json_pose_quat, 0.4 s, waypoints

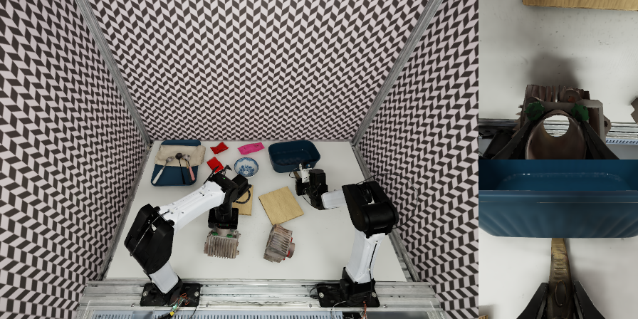R 468 -223 15, 77 15 -62, 19 -98 0, 23. L 200 126 107, -13 5 -99, -5 -100 -5, 54. Camera -115 61 899, 63 1 -78, 0 -100 -1
{"right": {"position": [0.468, -0.223, 0.015], "rotation": [0.040, -0.896, -0.086, -0.434], "gripper": 0.023}, "left": {"position": [0.200, 0.126, 0.107], "rotation": [0.026, -0.997, 0.022, 0.066], "gripper": 0.054}}

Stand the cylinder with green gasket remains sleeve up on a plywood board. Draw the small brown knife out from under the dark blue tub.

{"right": {"rotation": [0.043, -0.899, -0.084, -0.429], "gripper": 0.008}, "left": {"position": [0.216, 0.119, 0.181], "rotation": [-0.027, -0.999, -0.040, -0.019], "gripper": 0.042}}
